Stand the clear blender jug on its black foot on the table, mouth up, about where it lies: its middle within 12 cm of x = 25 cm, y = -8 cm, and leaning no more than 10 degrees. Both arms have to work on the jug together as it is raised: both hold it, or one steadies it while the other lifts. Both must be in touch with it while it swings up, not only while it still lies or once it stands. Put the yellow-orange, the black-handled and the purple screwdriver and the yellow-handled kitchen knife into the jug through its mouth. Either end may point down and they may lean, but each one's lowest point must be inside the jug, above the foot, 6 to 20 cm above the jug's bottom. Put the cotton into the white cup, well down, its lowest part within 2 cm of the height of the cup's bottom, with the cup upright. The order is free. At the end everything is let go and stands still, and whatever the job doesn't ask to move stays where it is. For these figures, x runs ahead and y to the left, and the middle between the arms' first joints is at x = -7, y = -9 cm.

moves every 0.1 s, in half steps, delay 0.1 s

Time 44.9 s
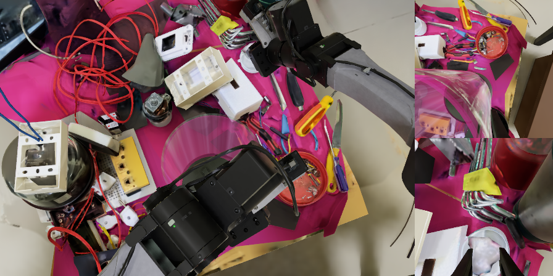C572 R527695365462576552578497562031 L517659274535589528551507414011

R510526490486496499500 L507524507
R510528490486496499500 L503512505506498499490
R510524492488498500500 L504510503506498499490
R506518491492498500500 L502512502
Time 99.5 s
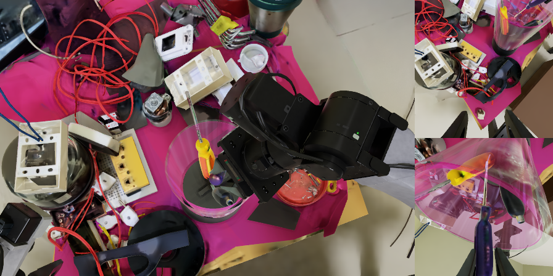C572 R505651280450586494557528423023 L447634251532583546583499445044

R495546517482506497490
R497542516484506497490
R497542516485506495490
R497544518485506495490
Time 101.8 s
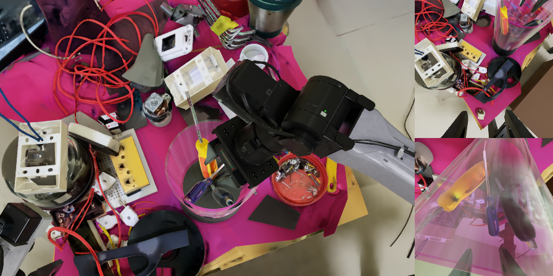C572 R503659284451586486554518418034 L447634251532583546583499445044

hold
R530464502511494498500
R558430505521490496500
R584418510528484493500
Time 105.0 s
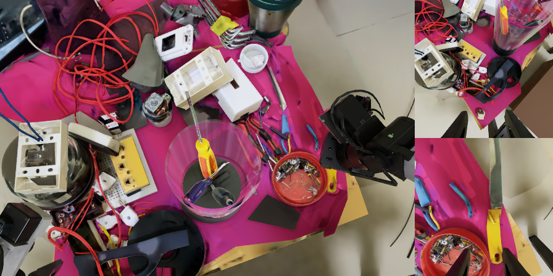C572 R568701302501597524597506475040 L447634251532583546583499445044

R525486529520494492500
R525486527520494492500
R525486527518494491500
R521480526518496491500
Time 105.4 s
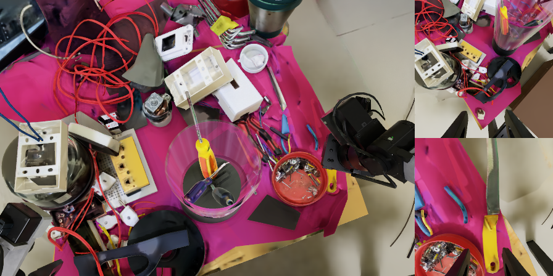C572 R570703303502597526597505477040 L447634251532583546583499445044

R518474526518496493500
R516474521516498493500
R517474517514498492500
R517474517514500492500
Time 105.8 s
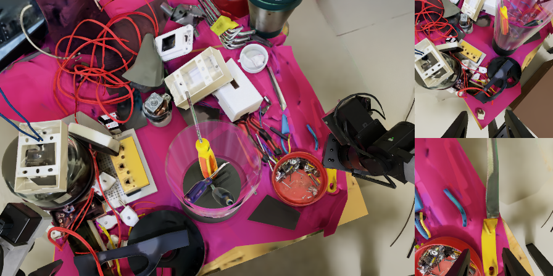C572 R570704304501596528598505478040 L447634251532583546583499445044

R517474517514498492500
R515478515511500494500
R510486510507500495500
R507494505
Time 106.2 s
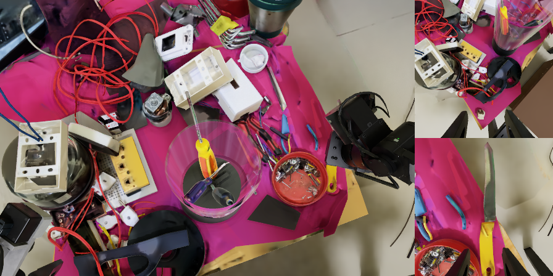C572 R572700306504594533598504479040 L447634251532583546583499445044

hold
hold
hold
hold
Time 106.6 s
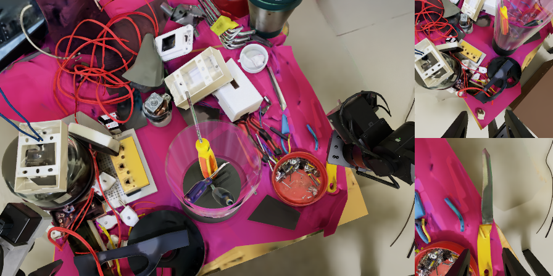C572 R572700306505594534598503479040 L447634251532583546583499445044

R498516502
R497532504
R499548506502500502500
R499560504
R499562506
R495552507
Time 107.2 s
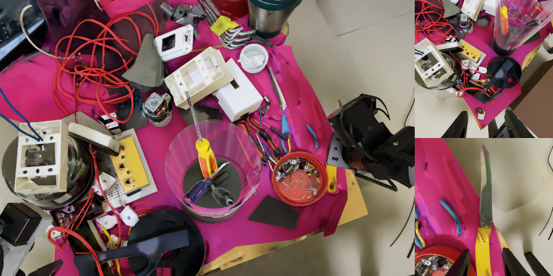C572 R573705307504594534598503479040 L447634251532583546583499445044

R492544509
R493540505
R495540503
R498542500
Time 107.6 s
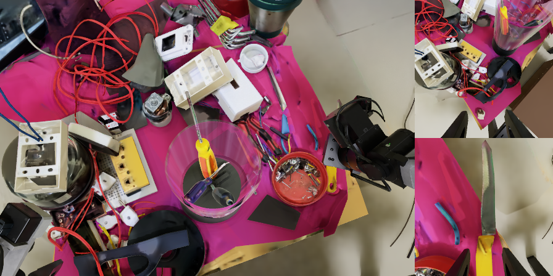C572 R572709308503593536598504479040 L447634251532583546583499445044

R500538500
R500536498
R500536498
R499534496
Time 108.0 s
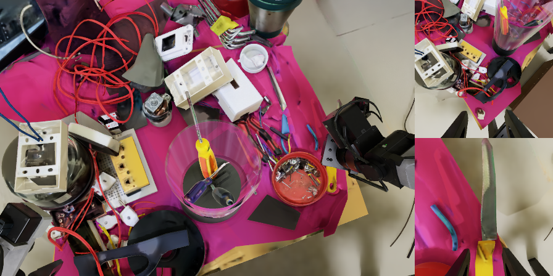C572 R572711309503593536598505479040 L447634251532583546583499445044

R499530494
R499526494
R499524494
R501524494
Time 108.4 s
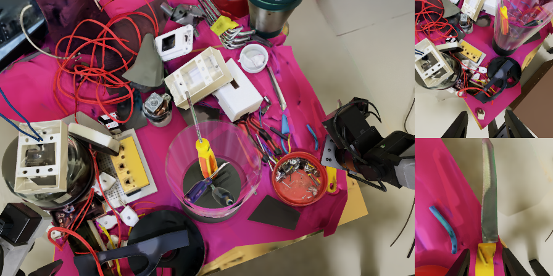C572 R572712309503593536598505479040 L447634251532583546583499445044

R501526492
R501522492
R499514494
R499510496
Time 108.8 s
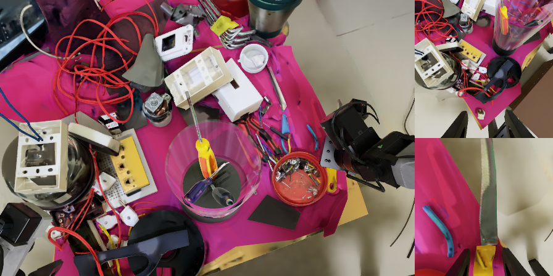C572 R573713309504593536598504479040 L447634251532583546583499445044

R499510496
R499510494498500502461
R499510494498500502461
R499508494498500502474
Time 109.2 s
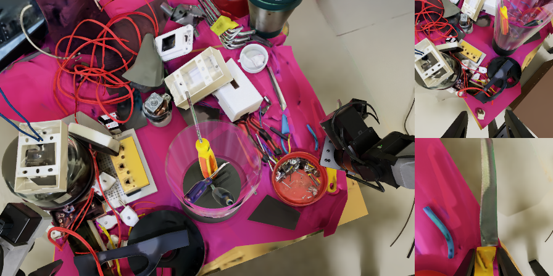C572 R572713309504593536598504479027 L447634251532583546583499445044

R500510492496500501474
R500508492496500501474
R500508492
R500508492
R500510492
R500508492
R500508492
R500508492
R500510492
R500508492
R498480491
R496450489
R482410478492504511490
R463368471490508521490
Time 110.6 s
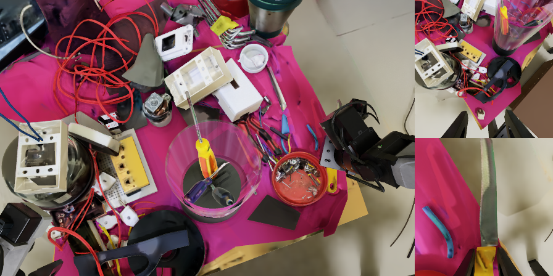C572 R573712308505594534598502479027 L447634251532583546583499445044

R443334467490514531490
R453370469493512525490
R454378453487512524490
R457384435479514525490
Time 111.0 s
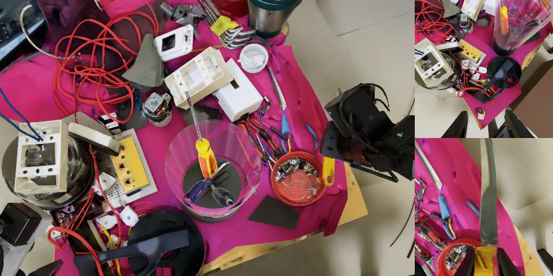C572 R566694307495594533596514474027 L447634251532583546583499445044

R444358432478516530490
R453376446485512528490
R454376441482514529490
R454378428476514528490
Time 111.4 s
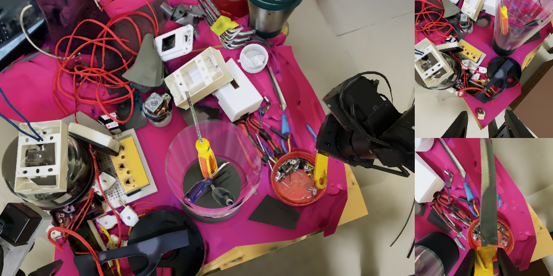C572 R558679303486595527592523468027 L447634251532583546583499445044

R434362420473514534490
R422358416472514540490
R419372410464514538490
R420388404459514535490
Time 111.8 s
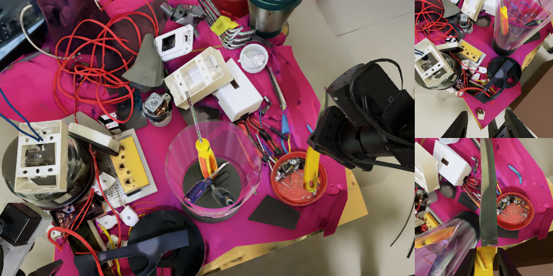C572 R545659296469593522584537461027 L447634251532583546583499445044

R417392403457512535490
R417390401456512537490
R417386403458510537490
R416384405458510537490
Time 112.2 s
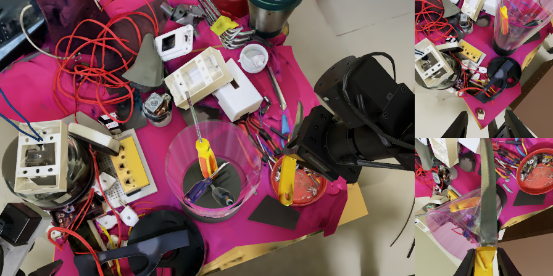C572 R530644286453588510575545452027 L447634251532583546583499445044

R412390406455510536490
R409396408452510538490
R442428428461508525490
R476456445471504515490
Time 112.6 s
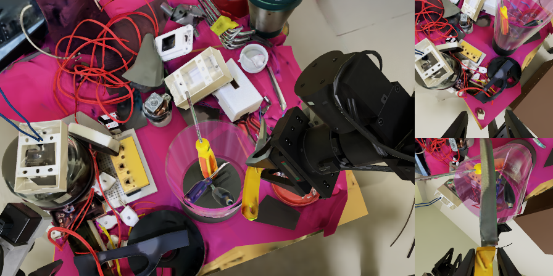C572 R514630277438579499564550441027 L447634251532583546583499445044

R501472462480502507490
R508476467487500506490
R506474471489498506490
R505474472491498504490
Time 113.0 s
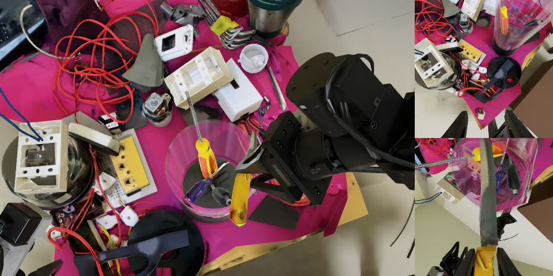C572 R513630275438578496562546437027 L447634251532583546583499445044

R507476475493498505490
R503482482
R502496488
R503496494
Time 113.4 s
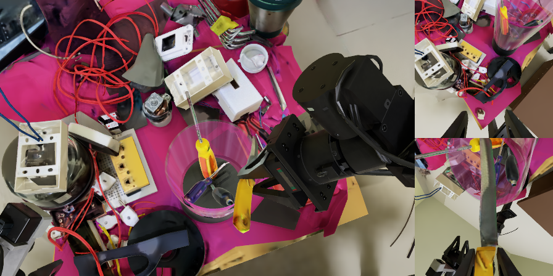C572 R514628273436577493562545436027 L447634251532583546583499445044

R502496498
R502494500
R500494500
R500494500
R500494500
R500496500
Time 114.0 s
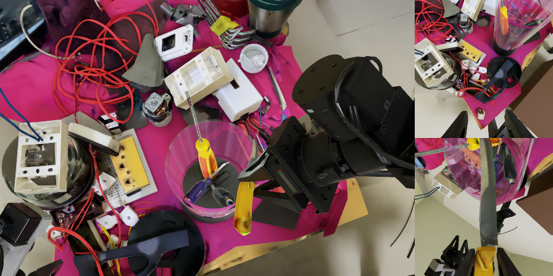C572 R514628272436577493562545436027 L447634251532583546583499445044

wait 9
R475504503487504506490
R451512503473506511490
R446538516463508511490
R447568533458508506490
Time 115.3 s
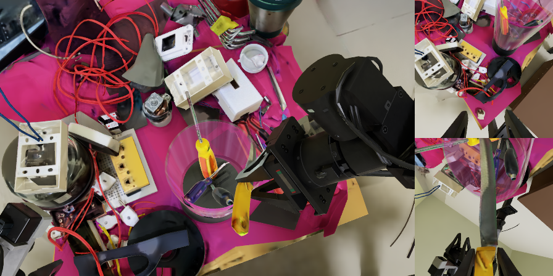C572 R511627271433573489559543432027 L447634251532583546583499445044

R455590542457508500490
R463586554460510499490
R465590556462508499490
R466596553460506495490
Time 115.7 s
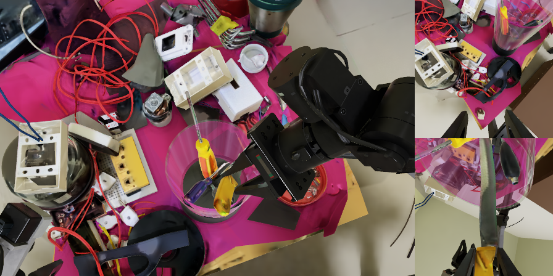C572 R508638277433572479556530423027 L447634251532583546583499445045

R474584542467506494490
R473576534471504492490
R477566526475504493490
R477564526475504491490
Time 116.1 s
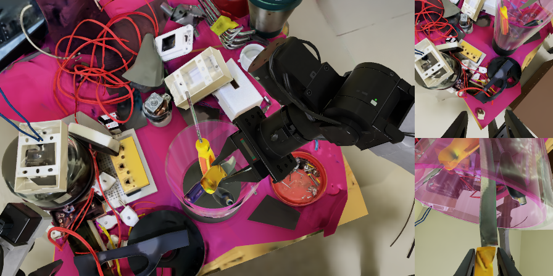C572 R505647281435571472555519419027 L447634251532583546583499445045

R480560529477506492490
R482550529481506494490
R487538526483504495490
R487532524484504497490
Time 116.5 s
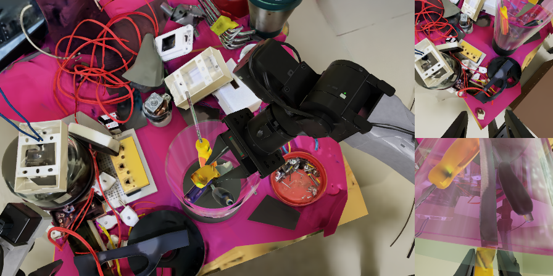C572 R503653283437572469555512417027 L447634251532583546583499445045

R488534522485504495490
R495540517481504492490
R495542517481504492490
R497538516483504493490
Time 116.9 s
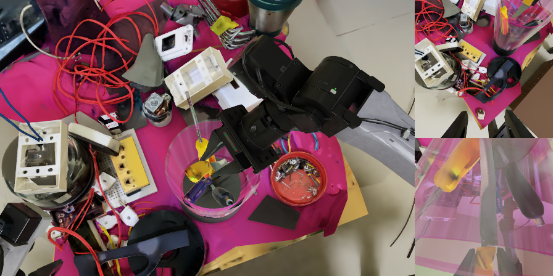C572 R501654285437571469554511417027 L447634251532583546583499445045

R501534514483504493490
R502528511485504493490
R502526511485504493490
R502526511485502493490
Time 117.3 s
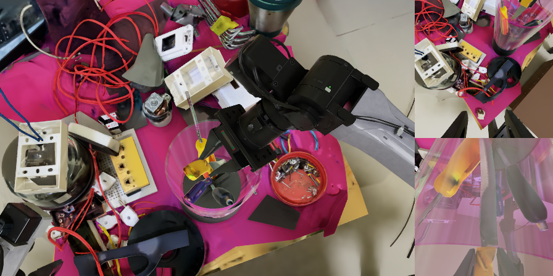C572 R500655285437571468554510416027 L447634251532583546583499445045

R502528511487502493490
R505528507487502493490
R508520500491502494490
R505510495493500497490
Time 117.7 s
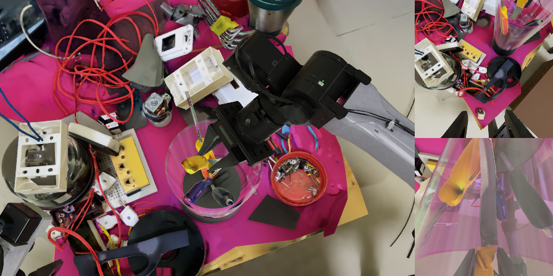C572 R500657287437570467553507415027 L447634251532583546583499445045

R503508493
R503508494
R502508498
R502508498
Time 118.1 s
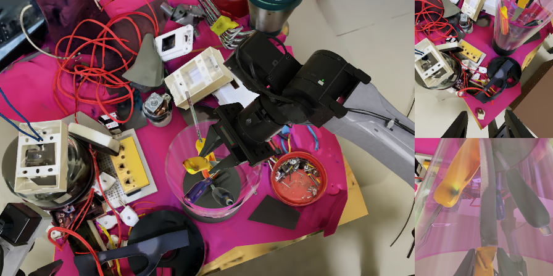C572 R500658287438570465553505415027 L447634251532583546583499445045

R500506500
hold
hold
hold
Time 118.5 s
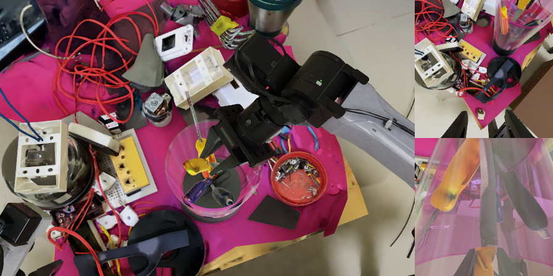C572 R501658286438570464553504415027 L447634251532583546583499445045

R500500502502500500514
R500500502502500500512
R500500502502500500511
hold
hold
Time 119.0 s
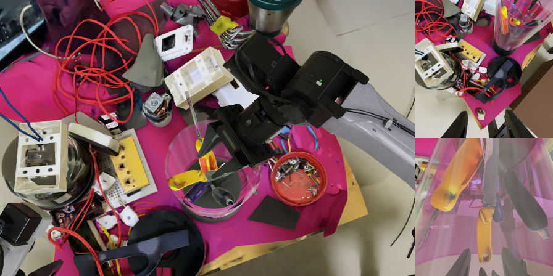C572 R501658286438570464553504415039 L447634251532583546583499445045

hold
R524464490503502505500
R550430481504504511500
R575392469507504520500
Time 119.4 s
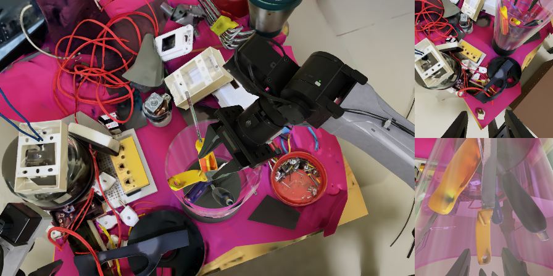C572 R503660285440571463553500415039 L447634251532583546583499445045

R588350464513506531500
R562372471513504529500
R560382464511502529500
R560394462507502530500
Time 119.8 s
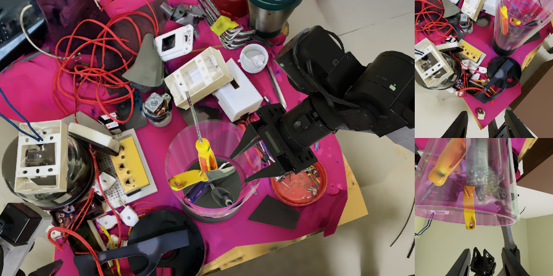C572 R514642281431565468549510413039 L447634251532583546583499445045

R566400464505504527500
R565386466508504532500
R549394468511502530500
R538416471507500526500
